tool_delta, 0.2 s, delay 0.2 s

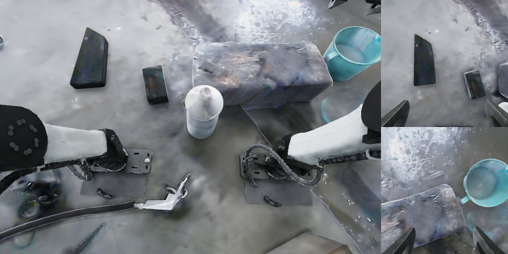R 344 292 379, 12 92 37, 96 -1 -27, 73. L -251 242 364, 2 88 48, 100 0 -4, 94. Camera 547, -1 94 33, 100 1 0

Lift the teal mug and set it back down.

R535546553484495527483
